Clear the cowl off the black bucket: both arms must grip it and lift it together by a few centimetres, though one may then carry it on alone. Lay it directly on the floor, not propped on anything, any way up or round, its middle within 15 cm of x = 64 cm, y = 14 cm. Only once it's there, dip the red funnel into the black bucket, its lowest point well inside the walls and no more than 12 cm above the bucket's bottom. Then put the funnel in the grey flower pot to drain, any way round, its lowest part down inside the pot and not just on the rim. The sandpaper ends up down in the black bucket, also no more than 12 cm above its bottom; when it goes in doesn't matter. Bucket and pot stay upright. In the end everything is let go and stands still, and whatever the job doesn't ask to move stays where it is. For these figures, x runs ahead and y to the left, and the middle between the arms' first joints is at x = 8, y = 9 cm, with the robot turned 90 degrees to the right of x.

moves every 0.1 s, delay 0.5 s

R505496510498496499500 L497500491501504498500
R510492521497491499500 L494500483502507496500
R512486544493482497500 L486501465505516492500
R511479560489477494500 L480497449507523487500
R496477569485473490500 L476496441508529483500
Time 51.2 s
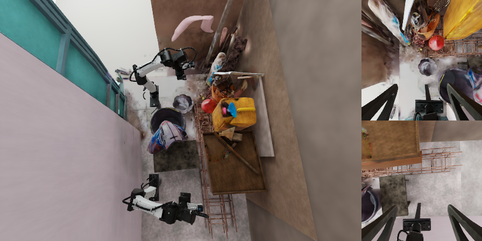C577 R519774181543590501503500400094 L511772407546589499505497400094

R485476569484473487500 L476496441508531481500
R471478558485473482495 L479501445508531481500
R463476549488473478495 L481504447507531481500
R457480536492473475491 L482506450506530481500
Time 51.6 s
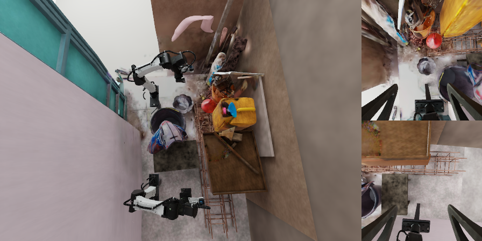C577 R522771199545589507528493404094 L506775394549587493488500401094

R457483530495472474493 L482505451505530480500
R461492524497470475489 L482504451504530479500
R465496521499469475493 L482504451503530479500
R469502519502468476490 L481505451502529479500
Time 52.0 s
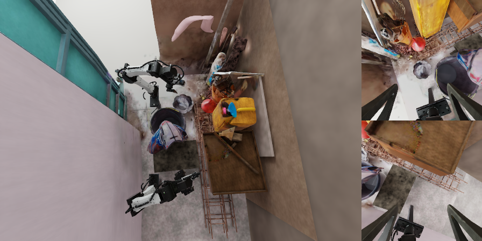C577 R512768221550585512557478421090 L497777377556581481457508410094

R471504520503466477493 L480505451501529479500
R473506522505465477490 L477504450500528478500
R473506526506463477493 L475503449500528478500
R470508529506461477493 L472502448499528478500
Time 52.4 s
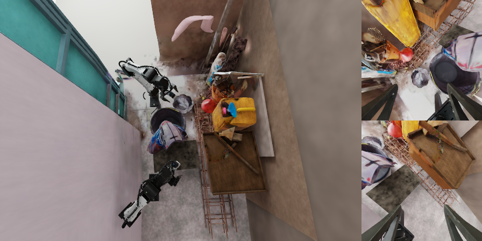C577 R495769231559575530576462447077 L487783360556574463429521433094

R467506532507459477500 L470501448498528478500
R463505533508458476500 L465501448497528477500
R461505533508458475500 L461502446497528477500
R457502530509460476500 L462503449498525478500
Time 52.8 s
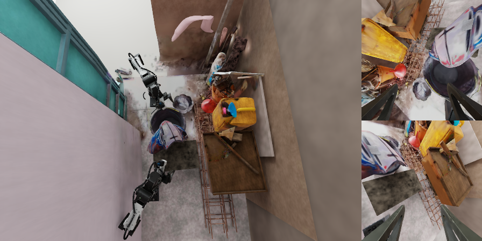C577 R484777234557565551582448475064 L476790343550568446413536465094

R455499527510463477500 L465500453497521480500
R462494521510471482500 L475495463495515484500
R471491515510479486500 L482492471493511487500
R486486510509490491500 L492490483493506491500
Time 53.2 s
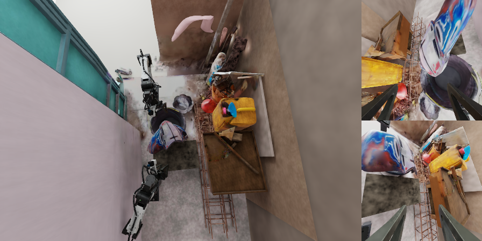C577 R471787242540553574571431511061 L461796326539561431416554501094

R495485506509495494500 L497488489494503494500
R501484504508499496500 L500490493495501497500
R502486503507501497500 L500493495496500498500
R502487503507501498500 L500494496497500498500
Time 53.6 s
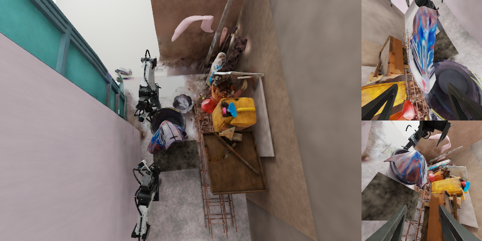C577 R459791247523547585555422529061 L452799316534558426425564516094

R503487503506501498500 L500494496497500498500
R503489502505501499500 L499496497
R502492501504501499500 L499497498
R501495501
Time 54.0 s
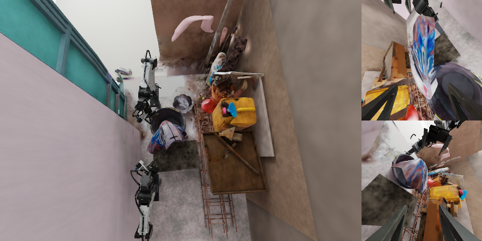C577 R457790248520545587551419530061 L452798314534555424428567516094

R501497500
hold
hold
R500502500
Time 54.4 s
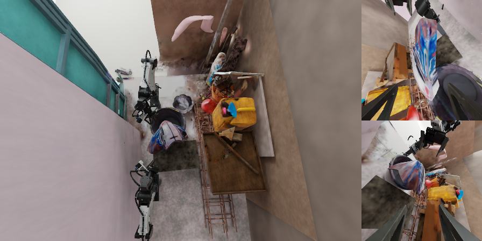C577 R457787249521540589550417526061 L452796313535553422429569514094

R499502500
R499502500
hold
hold
